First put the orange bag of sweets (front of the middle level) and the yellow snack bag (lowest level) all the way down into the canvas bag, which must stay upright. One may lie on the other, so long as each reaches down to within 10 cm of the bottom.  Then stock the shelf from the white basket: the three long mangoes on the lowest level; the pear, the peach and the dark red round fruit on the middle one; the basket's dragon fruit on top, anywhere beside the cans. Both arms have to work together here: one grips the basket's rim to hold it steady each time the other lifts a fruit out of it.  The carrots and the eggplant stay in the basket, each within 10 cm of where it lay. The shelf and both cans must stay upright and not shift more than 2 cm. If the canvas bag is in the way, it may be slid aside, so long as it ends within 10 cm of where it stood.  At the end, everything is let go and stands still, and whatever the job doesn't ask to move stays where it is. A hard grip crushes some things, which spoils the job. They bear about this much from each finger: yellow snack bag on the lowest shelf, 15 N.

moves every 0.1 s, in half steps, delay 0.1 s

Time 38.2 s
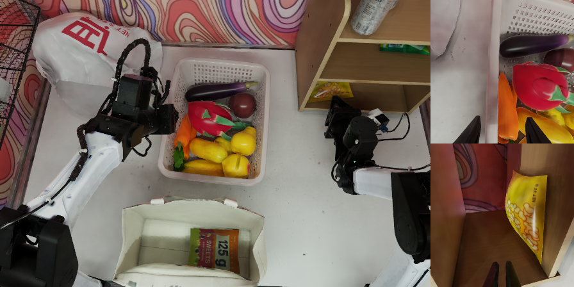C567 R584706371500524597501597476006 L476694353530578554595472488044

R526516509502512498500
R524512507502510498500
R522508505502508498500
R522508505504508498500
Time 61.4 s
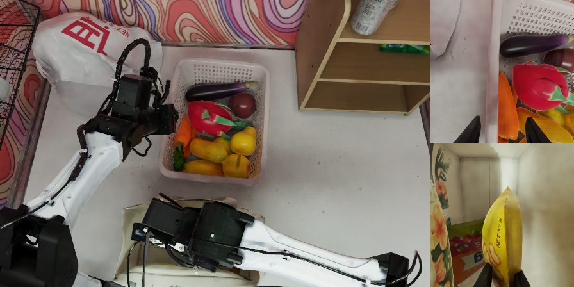C567 R492685279484598514508487599018 L476694353530578554595472488044

R514540499495500488500
R514528497495500490519
R514526497495500490519
R518526499495500490511
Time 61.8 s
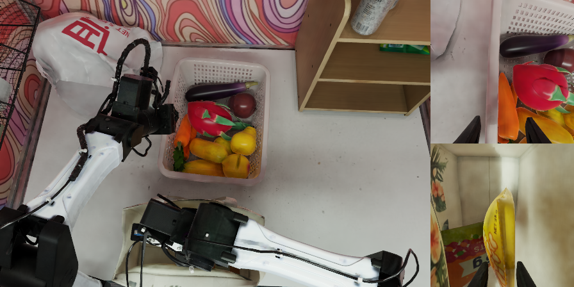C567 R492687279485598514508487599031 L476694353530578554595472488044

R518526499495500490500
R516524497495500490500
R510514497496500494500
R515484489
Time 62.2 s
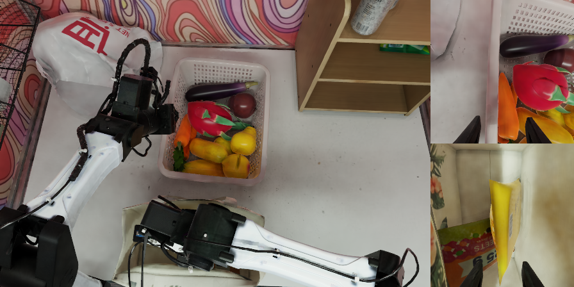C567 R493689279488598513507488599036 L476694353530578554595472488044

R523460481498502500500
R525420473500502508500
R520380467505502518500
R514342463510502530500
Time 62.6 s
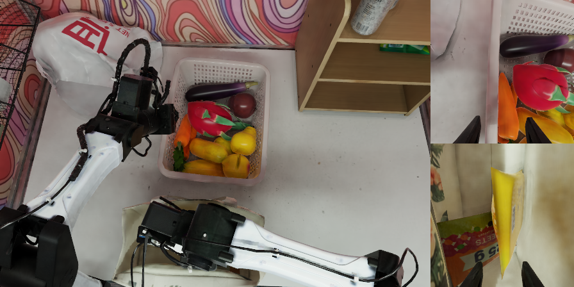C567 R495688277491599512508489599036 L476694353530578554595472488044

R516324459512500535500
R512338461510500536500
R506358470510500534500
R507406482507500522500
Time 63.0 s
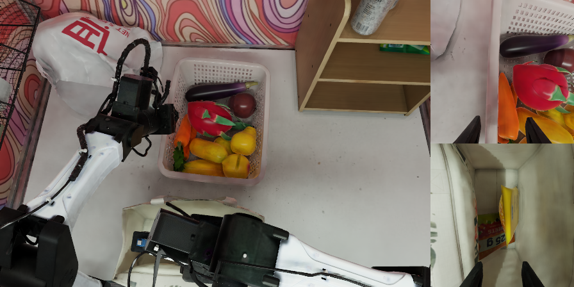C567 R494666272474595516509486599036 L476694353530578554595472488044

R509444487505500512500
R514468493502502506500
R510472495502502506500
R506472496504502508500
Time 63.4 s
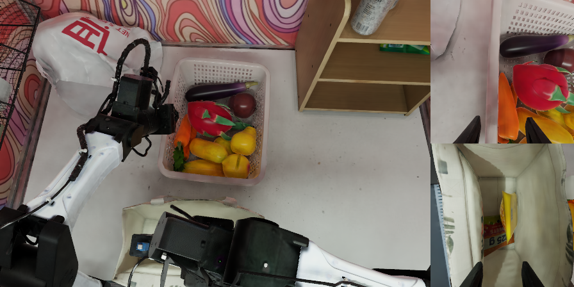C567 R494660271470594517510485598036 L476694353530578554595472488044

R506470498504502508500
R504472498504500508500
R504474498502500508500
R504482498502500506500
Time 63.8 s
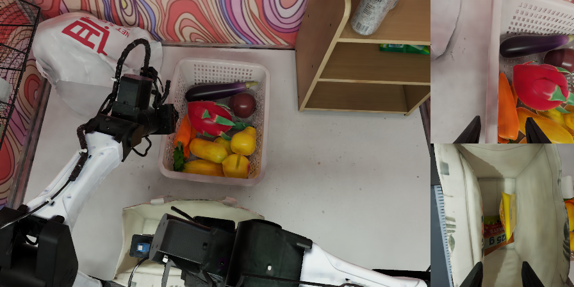C567 R494658270469593518510484598036 L476694353530578554595472488044

R504490498
hold
hold
R498504500
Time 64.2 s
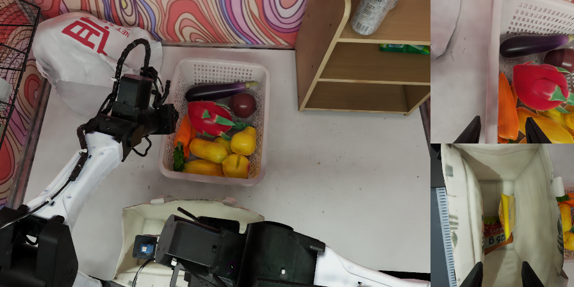C567 R495656270467592519511484598036 L476694353530578554595472488044

R498504502
R498506500
R498504500
R498504500
R498504500
R498504500
R498504500
R505500520494512502500 L500508506504500500500
R512498539488522505500 L503516510506500498500
R519494561486532507500 L503528510
R524488577485538511500 L502538508
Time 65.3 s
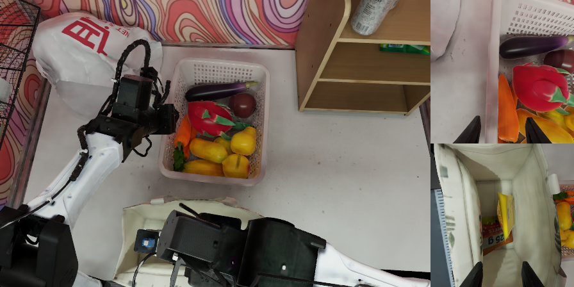C567 R496656273467592520516485598036 L477695354530578555595472488044

R524486577485540511500 L500544508
R524486573483538511500 L500548508
R522492573483538511500 L498552502498500500500
R520504575480540509500 L498554496496500500500
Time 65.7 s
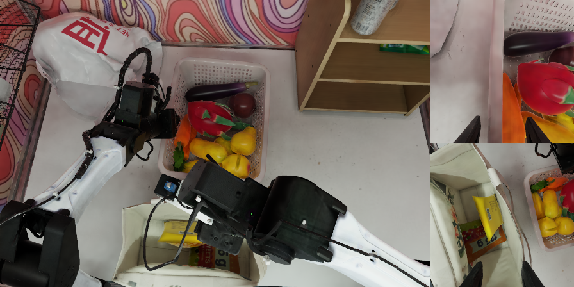C567 R501652286465591523538491592036 L477701354530578556595472488044

R520516577480542505510 L498540498
R518520577480542505510 L498526500
R518530575480544503517 L498514504
R518540571480544501512 L498510504
